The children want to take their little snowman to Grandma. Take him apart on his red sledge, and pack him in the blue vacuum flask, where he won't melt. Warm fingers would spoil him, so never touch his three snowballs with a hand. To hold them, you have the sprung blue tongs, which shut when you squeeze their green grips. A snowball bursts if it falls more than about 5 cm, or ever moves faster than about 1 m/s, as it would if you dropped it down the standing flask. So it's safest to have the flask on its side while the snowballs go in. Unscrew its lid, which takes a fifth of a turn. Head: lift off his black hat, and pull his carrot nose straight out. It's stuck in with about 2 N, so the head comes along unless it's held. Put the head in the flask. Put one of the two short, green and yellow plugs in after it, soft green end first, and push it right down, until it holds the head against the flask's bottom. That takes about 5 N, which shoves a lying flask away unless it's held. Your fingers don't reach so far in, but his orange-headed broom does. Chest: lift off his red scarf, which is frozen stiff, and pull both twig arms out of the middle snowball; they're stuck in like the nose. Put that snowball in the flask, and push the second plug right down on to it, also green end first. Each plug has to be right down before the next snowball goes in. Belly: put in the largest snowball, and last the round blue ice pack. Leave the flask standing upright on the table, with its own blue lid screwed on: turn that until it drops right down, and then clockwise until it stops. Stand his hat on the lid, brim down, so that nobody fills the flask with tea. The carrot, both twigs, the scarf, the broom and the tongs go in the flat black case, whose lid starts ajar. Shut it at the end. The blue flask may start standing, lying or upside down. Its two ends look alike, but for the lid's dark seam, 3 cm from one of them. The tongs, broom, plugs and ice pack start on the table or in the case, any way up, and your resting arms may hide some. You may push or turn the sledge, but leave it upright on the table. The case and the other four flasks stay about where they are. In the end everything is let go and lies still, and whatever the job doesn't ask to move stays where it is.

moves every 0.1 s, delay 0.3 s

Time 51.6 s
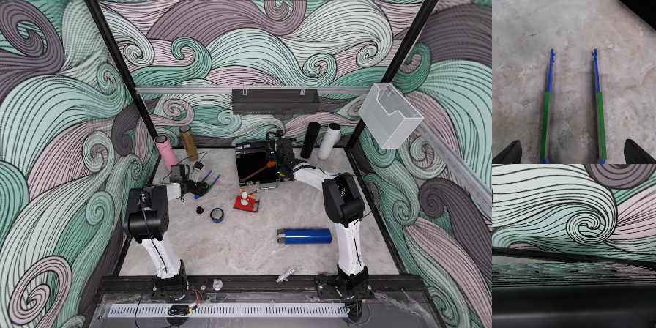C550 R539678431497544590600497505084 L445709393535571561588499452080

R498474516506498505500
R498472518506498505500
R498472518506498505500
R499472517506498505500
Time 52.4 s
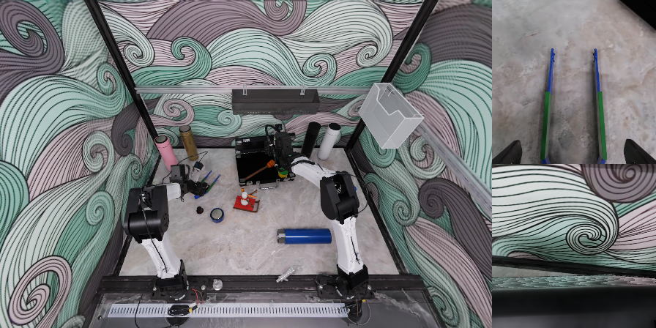C550 R538675436497545589600497504084 L445709393535571561588499452080

R500477510507498506500
R500477510507498505500
R500477509507499505500
R499479507506499504500
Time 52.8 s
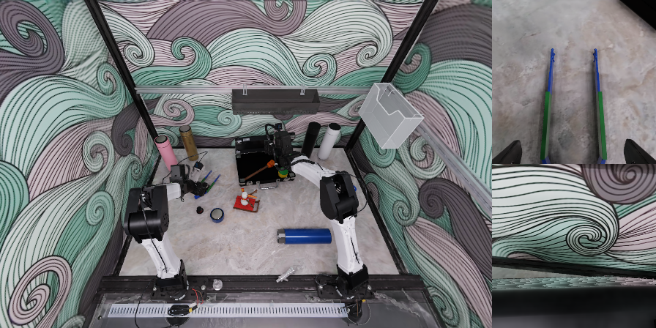C550 R538675437497545589600497505084 L445709393535571561588499452080

R500481506506500503500
R500483504505501503500
R500486503505501502500
R500489502503501502500
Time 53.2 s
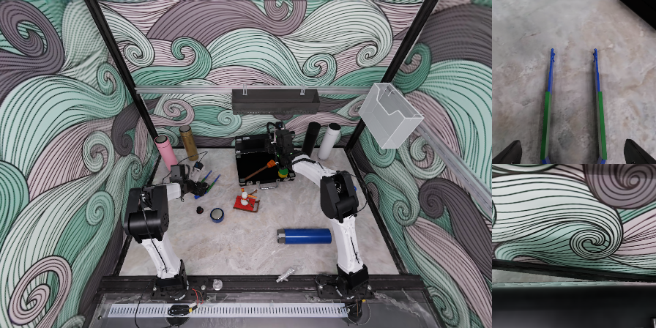C550 R537673438493544590600500507084 L445709393535571561588499452080

R500491501503501501500
R500494500
R500496500
R501497499
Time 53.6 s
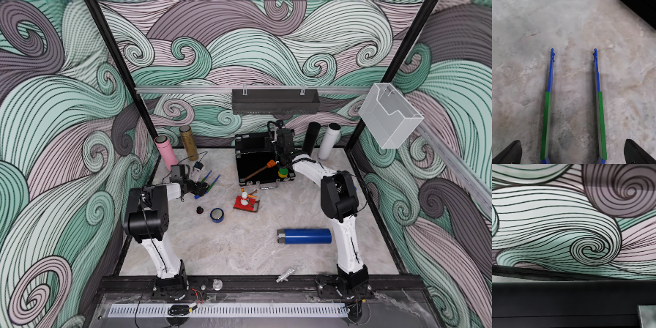C550 R537670439493541591600500507084 L445709393535571561588499452080

hold
hold
hold
R500502486499500500486 L504507505
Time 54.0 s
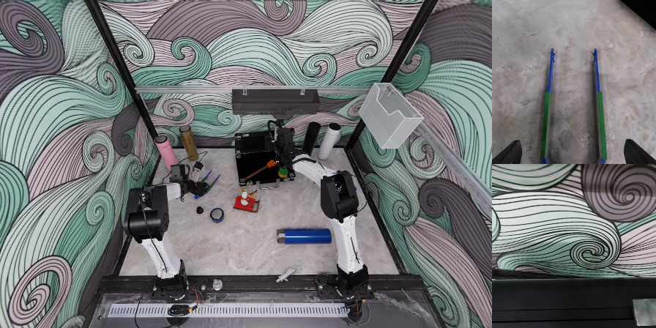C550 R537670439493540592600501507084 L445709393535571561588499452080

R499505473499500500486 L509514510500501500500
R502509460498500500492 L512520515
R503515453496498498500 L512519520
R505524458492494494500 L511509523504501500500
R510534465488491491500 L508502525506501500500
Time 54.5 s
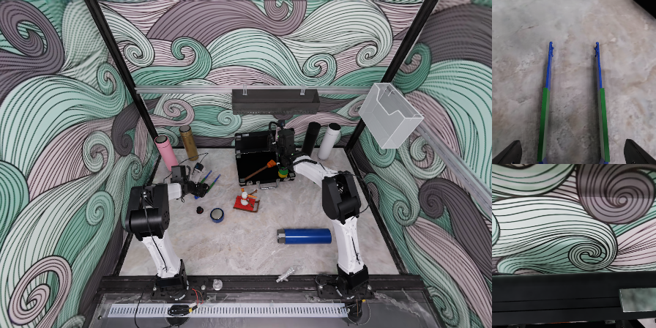C550 R540667435495535593600503505071 L445715393535574558588497452080

R516541474484486486500 L506499519505500500500
R519546477481482482500 L505499512503500500500
R522548479478479479500 L505498507
R521553476476477478500 L504498506
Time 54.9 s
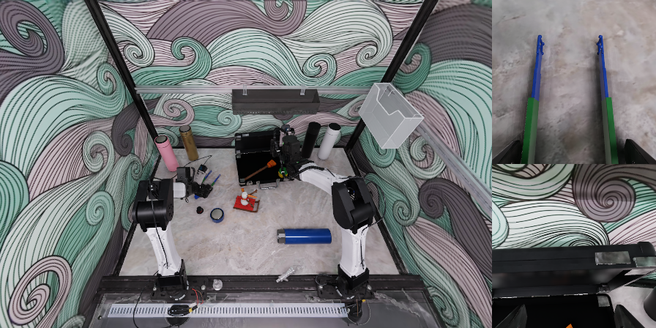C550 R542665426492534594600502508071 L447719397535572559587498451080

R516556472474474477500 L505498506
R514558469473473477500 L504498506
R514556468472473478500 L504498504
R514551467473473479500 L502498503
